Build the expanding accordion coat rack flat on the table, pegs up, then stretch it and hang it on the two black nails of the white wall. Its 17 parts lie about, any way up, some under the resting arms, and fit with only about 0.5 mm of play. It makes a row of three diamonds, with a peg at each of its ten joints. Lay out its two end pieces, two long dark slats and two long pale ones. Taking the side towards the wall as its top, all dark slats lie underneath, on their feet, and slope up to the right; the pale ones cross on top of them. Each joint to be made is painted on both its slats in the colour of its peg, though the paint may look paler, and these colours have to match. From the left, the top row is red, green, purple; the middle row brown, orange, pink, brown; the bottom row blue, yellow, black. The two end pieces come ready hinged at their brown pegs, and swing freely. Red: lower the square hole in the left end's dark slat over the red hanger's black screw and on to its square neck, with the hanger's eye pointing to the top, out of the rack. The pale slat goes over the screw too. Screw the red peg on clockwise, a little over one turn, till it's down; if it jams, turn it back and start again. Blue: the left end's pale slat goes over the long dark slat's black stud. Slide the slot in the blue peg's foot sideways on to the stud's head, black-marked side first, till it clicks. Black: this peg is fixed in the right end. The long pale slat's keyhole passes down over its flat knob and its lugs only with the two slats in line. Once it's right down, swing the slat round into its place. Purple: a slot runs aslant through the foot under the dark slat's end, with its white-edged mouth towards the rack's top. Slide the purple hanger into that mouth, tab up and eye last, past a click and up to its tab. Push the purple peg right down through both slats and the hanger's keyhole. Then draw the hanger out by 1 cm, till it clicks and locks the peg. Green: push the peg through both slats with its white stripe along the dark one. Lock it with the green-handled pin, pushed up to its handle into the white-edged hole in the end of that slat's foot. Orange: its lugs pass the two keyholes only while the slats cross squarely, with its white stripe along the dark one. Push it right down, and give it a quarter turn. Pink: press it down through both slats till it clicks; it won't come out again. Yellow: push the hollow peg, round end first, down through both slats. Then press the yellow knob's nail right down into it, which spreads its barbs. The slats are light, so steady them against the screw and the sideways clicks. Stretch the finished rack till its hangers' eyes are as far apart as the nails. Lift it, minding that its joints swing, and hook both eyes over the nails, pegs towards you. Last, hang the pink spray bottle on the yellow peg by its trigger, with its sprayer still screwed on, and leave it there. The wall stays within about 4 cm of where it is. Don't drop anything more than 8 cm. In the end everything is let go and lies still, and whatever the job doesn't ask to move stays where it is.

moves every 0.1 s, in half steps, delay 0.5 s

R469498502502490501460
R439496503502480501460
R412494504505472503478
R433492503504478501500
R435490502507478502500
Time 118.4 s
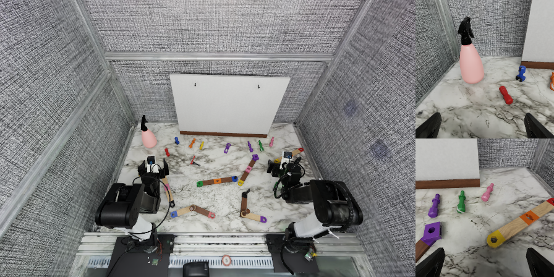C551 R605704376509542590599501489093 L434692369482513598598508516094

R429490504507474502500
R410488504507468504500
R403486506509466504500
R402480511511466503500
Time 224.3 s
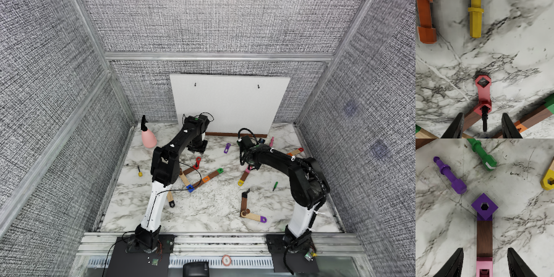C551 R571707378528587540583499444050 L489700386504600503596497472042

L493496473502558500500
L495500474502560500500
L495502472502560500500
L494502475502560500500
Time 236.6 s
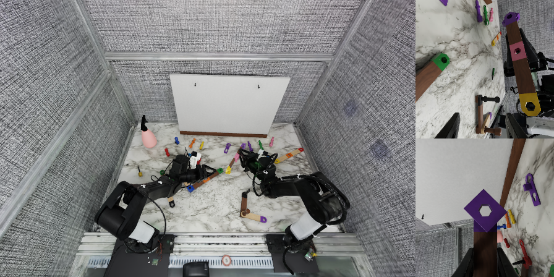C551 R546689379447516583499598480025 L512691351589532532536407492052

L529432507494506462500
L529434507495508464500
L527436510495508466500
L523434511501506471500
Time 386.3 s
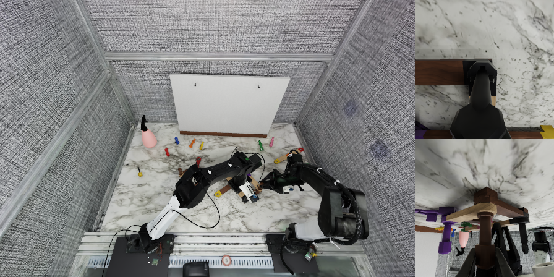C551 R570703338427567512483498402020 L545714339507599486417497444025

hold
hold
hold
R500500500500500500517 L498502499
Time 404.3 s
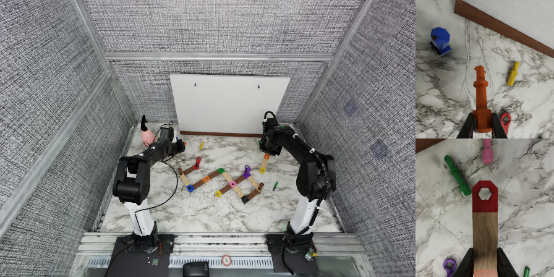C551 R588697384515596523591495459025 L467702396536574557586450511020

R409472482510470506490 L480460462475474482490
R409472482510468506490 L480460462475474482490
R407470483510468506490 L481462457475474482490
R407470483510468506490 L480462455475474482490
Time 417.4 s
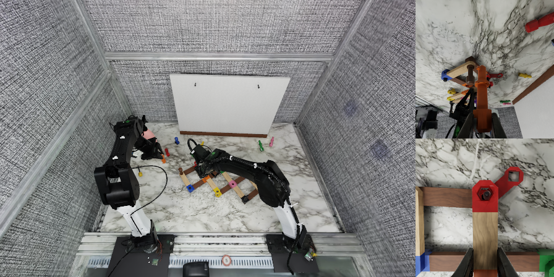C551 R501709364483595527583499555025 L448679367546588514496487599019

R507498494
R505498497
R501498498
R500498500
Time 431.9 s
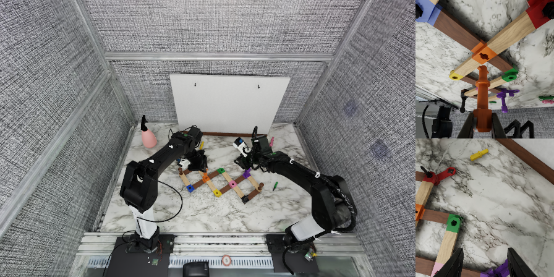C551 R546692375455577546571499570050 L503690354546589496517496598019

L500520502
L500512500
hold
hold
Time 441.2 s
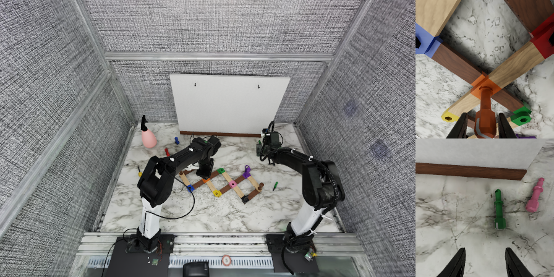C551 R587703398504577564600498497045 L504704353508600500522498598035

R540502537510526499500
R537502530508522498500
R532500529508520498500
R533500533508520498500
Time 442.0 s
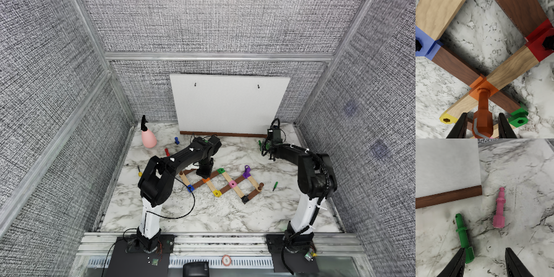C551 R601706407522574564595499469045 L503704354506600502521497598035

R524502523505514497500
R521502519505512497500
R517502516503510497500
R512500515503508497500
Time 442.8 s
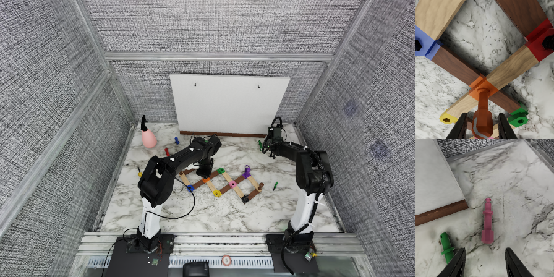C551 R606707411529572564591500459045 L503704354506600502521497598035

R504500507
R503496505
R503496503
hold
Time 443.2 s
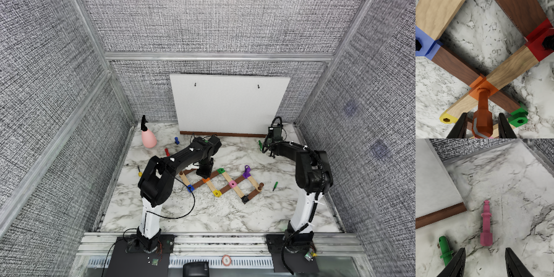C551 R606707411530571564591500458045 L503704354506600502521497598035

hold
hold
hold
hold
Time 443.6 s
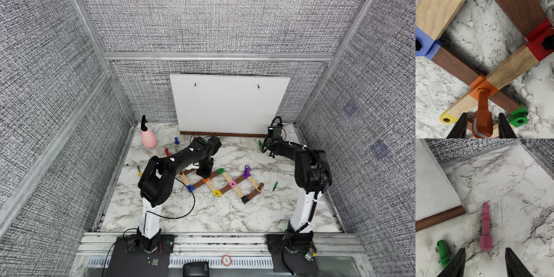C551 R607707413531570564590500457045 L503704354506600502521497598035

R500520502498500500494 L500500500500498500493
R501536506498500500493 L500500500500498500493
R504544507 L500500500500500500486
R504542507 L500500500500500500486
R502528510 L500500500500500500486
R501520510 L500500500500500500489
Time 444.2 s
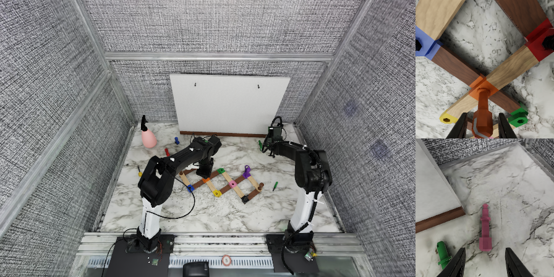C551 R607707413531570564590500456042 L503704354506600502521497598032

R500518508 L500500500500500500493
R500512508 L500500500500500500493
R500510508 L500500500500500500493
R500512508
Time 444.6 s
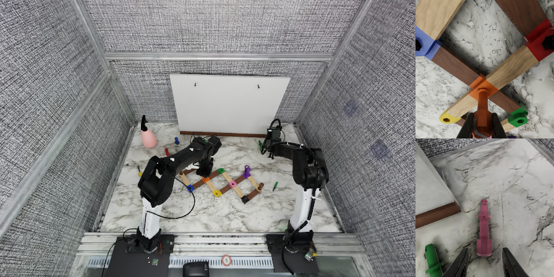C551 R608714414532571563590499456039 L503704354506600502521497598019

R501514510
R498512507
R497508505
R495502503
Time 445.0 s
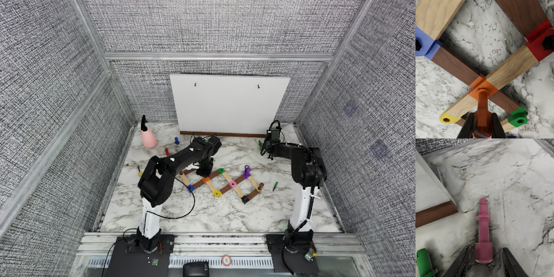C551 R609717415532571563590499456039 L503704354506600502521497598019

R495500503
R497502503
R497502503
R496502501
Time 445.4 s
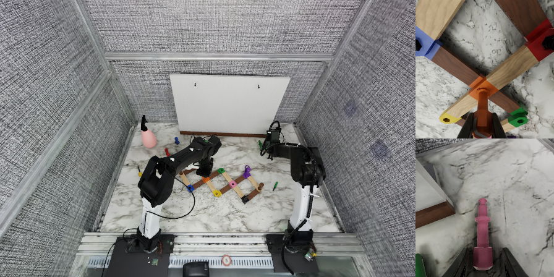C551 R609718415532570563589499455039 L503704354506600502521497598019

R496502501
hold
hold
hold
hold
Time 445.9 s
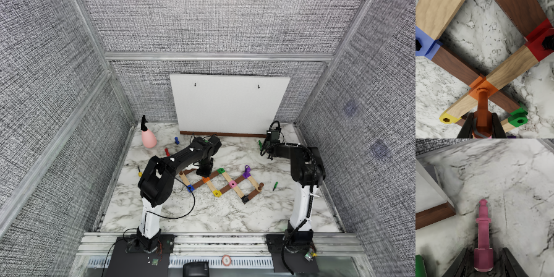C551 R609718416532570564590499456039 L503704354506600502521497598019

hold
R500500500500498500493 L500502500500504500490
R500500500500498500493 L500506500500508500490
R500500500500500500486 L498506500500522500490
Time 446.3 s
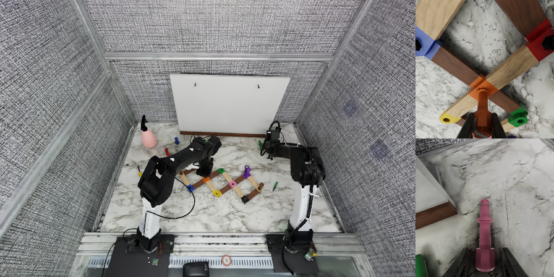C551 R608719416531570564590500456039 L503704354506600502521497598019

R502500500500500500486 L498504500500534500490
R501500498500500500486 L498506500500544500490
R501500498500500500488 L498506500500550500490
R501500498500500500489 L498504500500554500490
R500500498500500500489 L496504501500554500490
R500500498500500500493 L497504503500556500490
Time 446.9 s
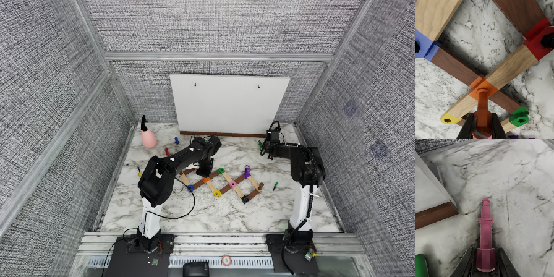C551 R608718416531570564590500457024 L503704354506600502525497597019

R500500498500500500493 L499504502500556500490
R500500498500500500493 L498506500500556500490
L498504500500556500490
L500504500500556500490
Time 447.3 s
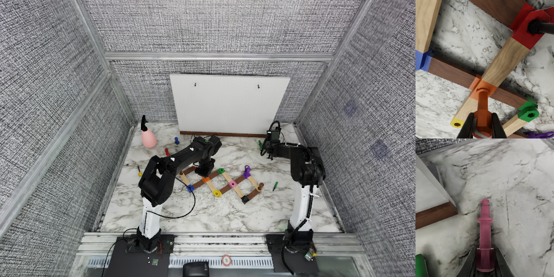C551 R609718416531570564590500457019 L503704354506600500549497587019

L502506500500556500490
L500504500500556500490
L500504500500556500490
L500506500500558500490
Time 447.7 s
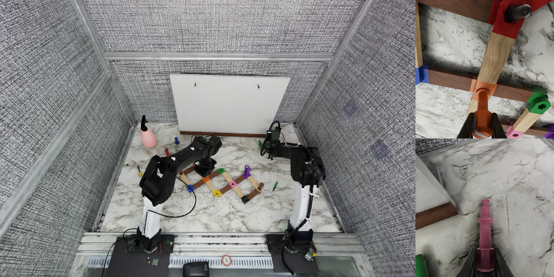C551 R609718416531570564590500457019 L503704354506600499570497572019

L502504501500558500490
L502504501500558500490
L502506501500558502490
L502504500502558500490
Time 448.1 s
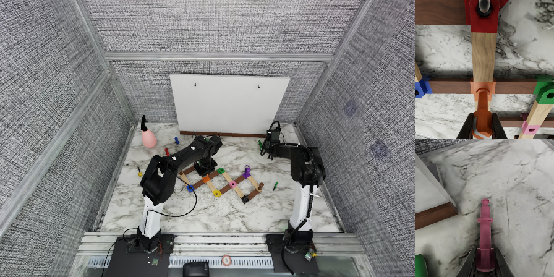C551 R609718416531570564590500457019 L502704354506600497585497552019

L502506500502558500490
L502506501502558500490
L502506501500558502490
L502506501500558502490
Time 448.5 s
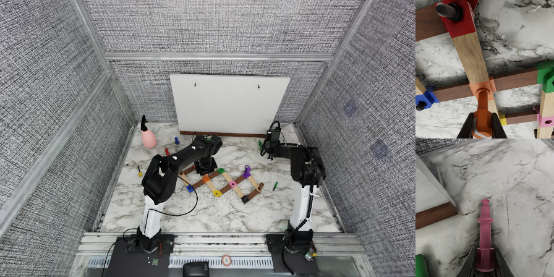C551 R609718416531570564590500457019 L502704354505600495595497531019

L502504501502558501490
L502506501502542500490
L502506501502528500490
L502506501500516500490
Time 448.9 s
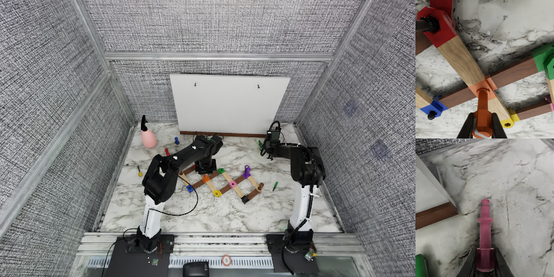C551 R609719416531570564590500457019 L501704354504600494600497506019

L504504501500510500490
L504506501500508500490
L504506501
L504504501
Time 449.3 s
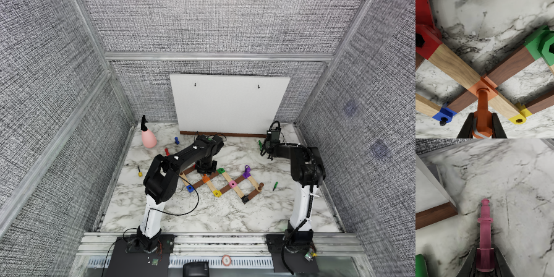C551 R609719416531570564590500457019 L501704354502600494598497482019

L502504501
L502504501
L502504501
L502504501
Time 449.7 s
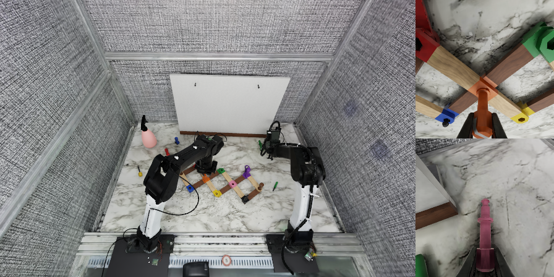C551 R609719416531570564590500457019 L501704354502600494598497478019

L502504501
L502504501
R500472498 L500504502
R500444498 L500504502
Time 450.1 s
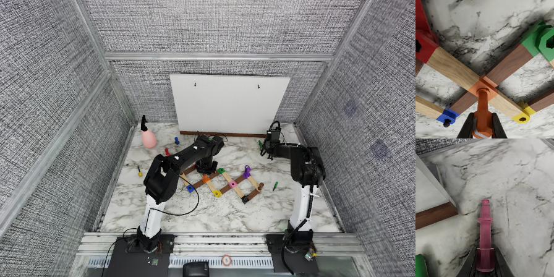C551 R609719416531570564590500457019 L501704354501600494597498477019

R501408496500498498490 L500504502
R501372504503496495490 L500504502
R500362508501484487490 L500504502
R500370506495474481490
R500394492487466474490
R501414481482462470490
R495422472479458468490
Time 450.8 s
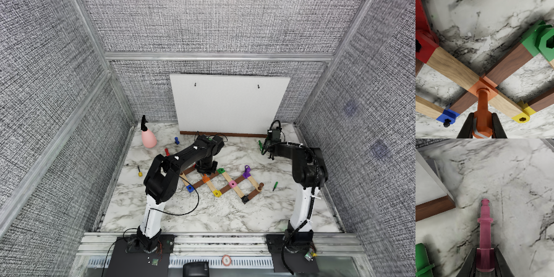C551 R609713412531574560590497457019 L501704354501600494597498477019

R488418470481456468490
R481418468486456469490
R474422463486456469490
R465436461488456468490
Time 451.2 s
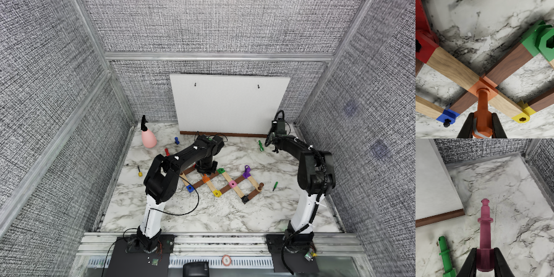C551 R609697411530574560594486470019 L501704354501600494597498477019

R456452458486454469490
R449468455483454467490
R453480452483456467490
R453484454483458467490
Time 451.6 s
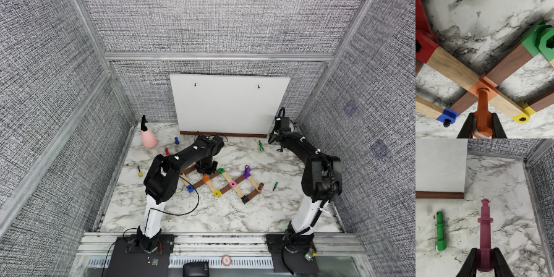C551 R608688405530577557595469492019 L501704354501600494597498477019

R455484454485458467490
R454482458487458466490
R454482456487460466490
R454482458489460466490
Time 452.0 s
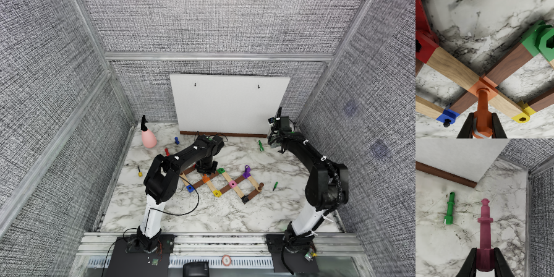C551 R601683398528578556588456517019 L501704354501600494597498477019

R456482458489460466490 L500504500
R458484457489460466490
R458484457489460466490 L500504500
R458484457490460468490
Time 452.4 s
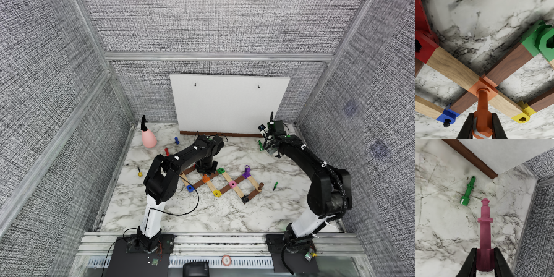C551 R593683390528579554575447540019 L501704354501600494597498477019

R458486457488460468490
R460486457487460466490
R460486457489460466490
R459488455489460466490
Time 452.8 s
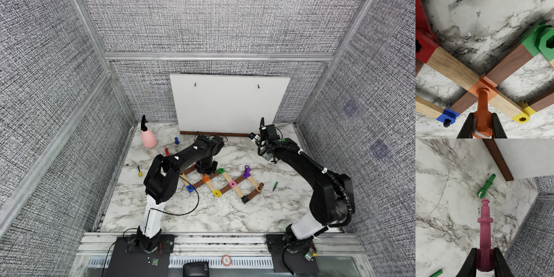C551 R584682383529579554555440559019 L501704354501600494597498477019

R461488452489460466490
R461486454489460466490
R461488454489460466490
R461488454489460466490
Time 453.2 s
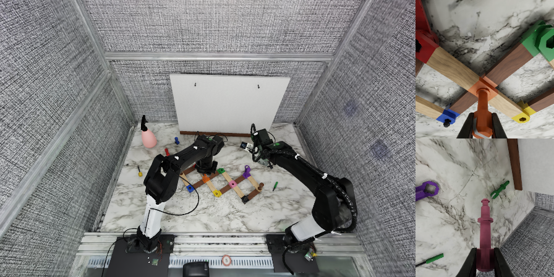C551 R577682377529579554534439571019 L501704354501600494597498477019

R463488454489460466490
R463488454489460466490
R464486456489460466490
R462484456491460465490
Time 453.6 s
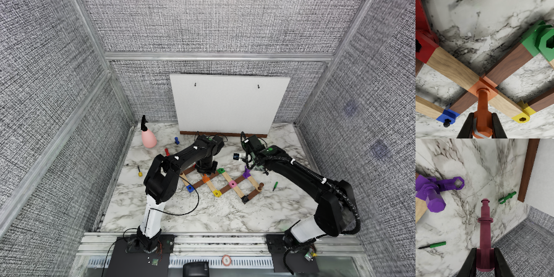C551 R567681368529578555504442581019 L501704354501600494597498477019

R460484459492460467490
R459482459492460467490
R457484461491462465490
R455486462491462463490
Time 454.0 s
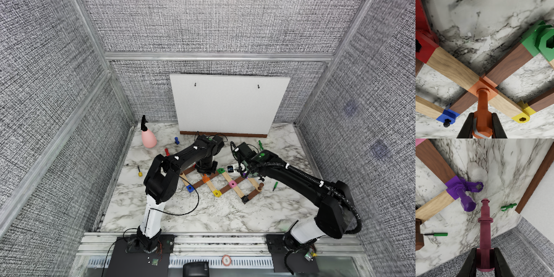C551 R559682360530578556477450583019 L501704354501600494597498477019

R457492461491460463490
R457494461490460461490
R458492463490460461490
R453496477492460461490
